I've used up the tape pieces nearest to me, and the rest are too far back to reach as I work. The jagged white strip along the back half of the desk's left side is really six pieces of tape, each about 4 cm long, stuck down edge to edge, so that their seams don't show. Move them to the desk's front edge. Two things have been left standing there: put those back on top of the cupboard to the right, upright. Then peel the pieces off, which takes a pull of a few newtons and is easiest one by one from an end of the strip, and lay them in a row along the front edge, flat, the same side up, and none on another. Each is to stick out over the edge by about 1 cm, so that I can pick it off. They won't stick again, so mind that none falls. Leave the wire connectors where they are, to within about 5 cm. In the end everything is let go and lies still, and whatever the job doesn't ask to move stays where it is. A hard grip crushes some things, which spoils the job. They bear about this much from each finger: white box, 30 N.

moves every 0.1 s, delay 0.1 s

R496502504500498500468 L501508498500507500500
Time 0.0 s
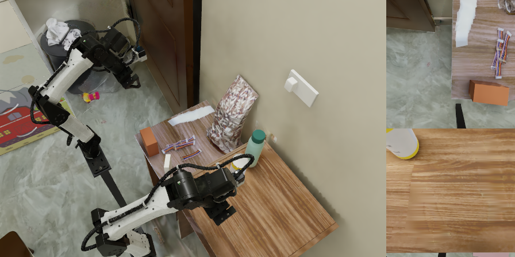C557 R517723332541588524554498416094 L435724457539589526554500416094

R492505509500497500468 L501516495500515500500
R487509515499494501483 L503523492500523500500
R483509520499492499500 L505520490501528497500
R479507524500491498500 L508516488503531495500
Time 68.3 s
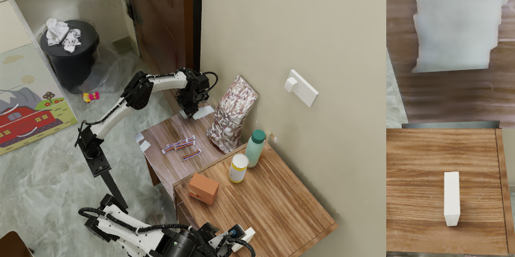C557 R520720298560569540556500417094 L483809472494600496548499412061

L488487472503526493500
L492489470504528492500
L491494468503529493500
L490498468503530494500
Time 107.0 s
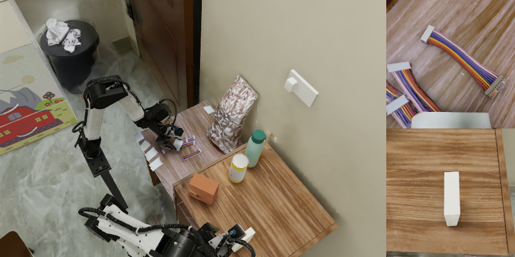C557 R520720298560569540556500417094 L476809425563572471457501410054

L482486453498525497500
L483486457497523497500
L481486455497523497500
L479487454497524498500
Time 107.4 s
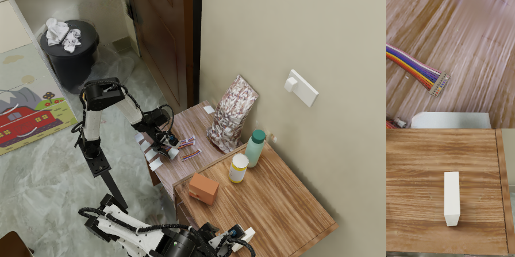C557 R520720298560569540556500417094 L471809416556573461443501418054

L481486457496522498500
L480489456496523498500
L480490459496522498500
L481491461496521498500
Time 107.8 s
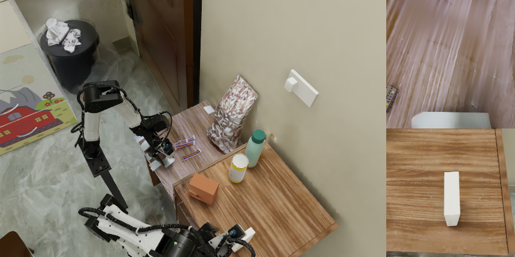C557 R520720298560569540556500417094 L466810405546574452428500430054

L485496469495516498500
L490500478495511498500
L492504483495508498500
L495506484495507498500
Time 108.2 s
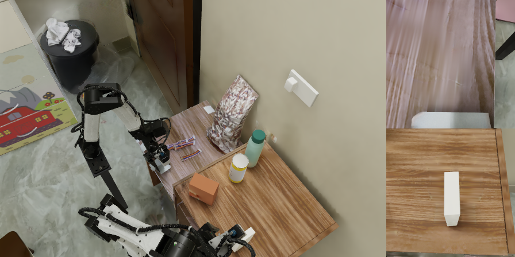C557 R520720298560569540556500417094 L462813399540575448422498438054

L497504485495507497500
L500501486495506496500
L501500487495506495500
L500500487495505496500
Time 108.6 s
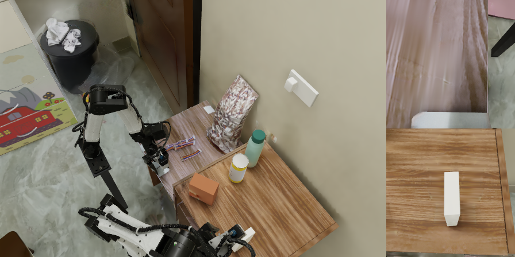C557 R520720298560569540556500417094 L461816398539576447421498439054

L499500487495506496500
L500498488495505496500
L500496489495505497500
L499496489495505498500
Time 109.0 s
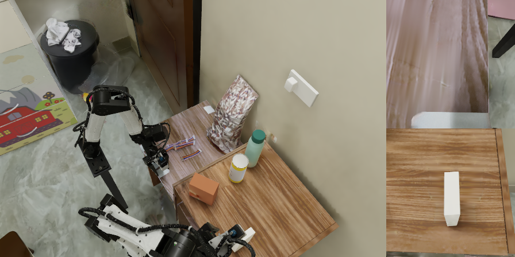C557 R520720298560569540556500417094 L461817397540575446420499440054

L498496489495504498500
L498496489495504498500
L498496490495504498500
L498496491495504499500
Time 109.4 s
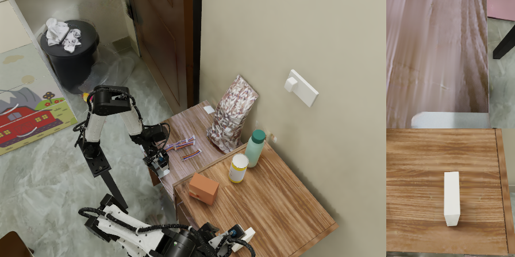C557 R520720298560569540556500417094 L461817396540574445419500441054

L498496494496503499500
L499497496498502499500
L499498498
hold
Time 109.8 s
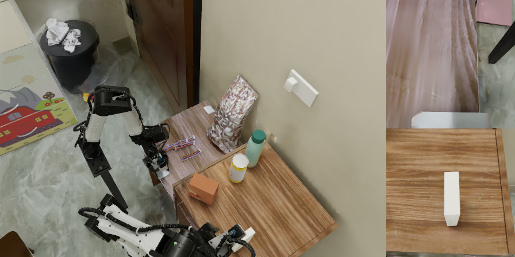C557 R520720298560569540556500417094 L461816394539571442418498443054

hold
hold
hold
L500499501500500500517
L501499501500500500517
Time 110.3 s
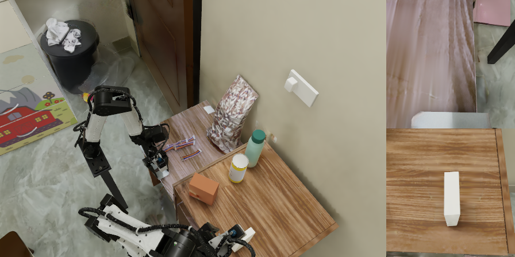C557 R520720298560569540556500417094 L461816394539571441417498444059

L501499501500499500511
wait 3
L501491501
L501482502
L508474513500494500500
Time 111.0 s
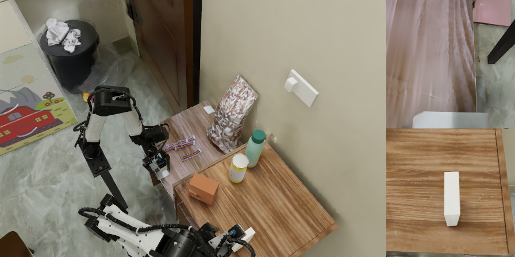C557 R520720298560569540556500417094 L461815394539571441417499444070

L515469524500488500500
L520475534500482501500
L525480541500479502500
L523485537500481502500
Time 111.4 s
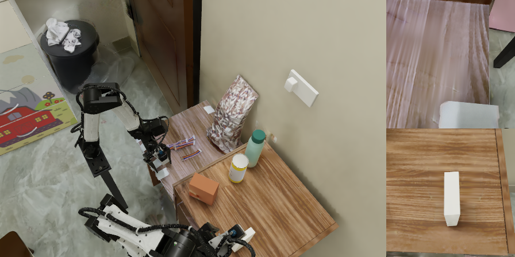C557 R520720298560569540556500417094 L464808401546570446425498434070

L525487540501479502500
L527486543502478501500
L527486542503479500500
L530486545504478499500
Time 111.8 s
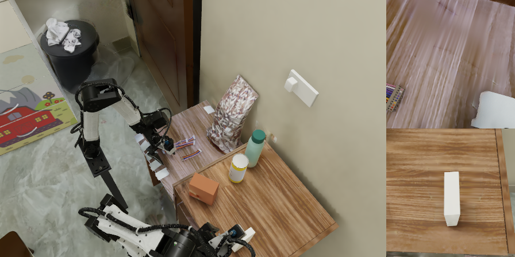C557 R520720298560569540556500417094 L469806411553571453438495422070

L531487547504477499500
L530488545504479499500
L532490549504477498500
L532493551504476499500
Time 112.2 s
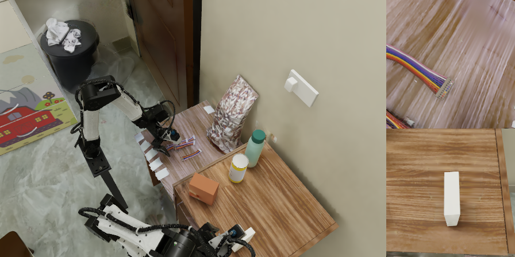C557 R520720298560569540556500417094 L475803421560571464452495412070

L529496548503478499500
L531499550503477499500
L531500552504476498500
L530500550504477498500
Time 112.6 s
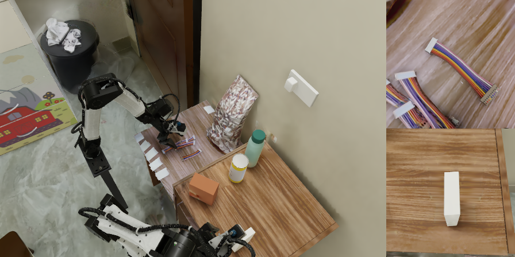C557 R520720298560569540556500417094 L482804433565573476472494404070

L531499553505476498500
L533498556505475497500
L531497553505477497500
L531498555505476497500
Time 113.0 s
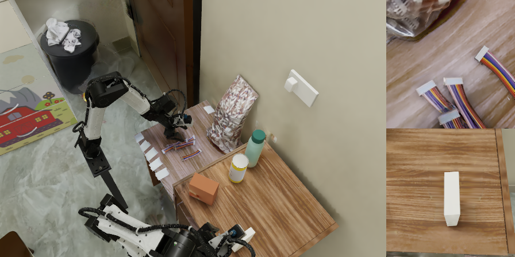C557 R520720298560569540556500417094 L488805443567573487487495401070

L531498556505475497500
L529497554505476497500
L528497556505475497500
L528497558505474497500
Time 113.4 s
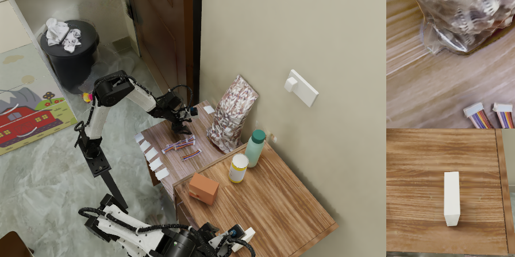C557 R520720298560569540556500417094 L494805454568574500505495400070

L527497555505475498500
L525500556505474498500
L523503554504474499500
L519506551503475500500
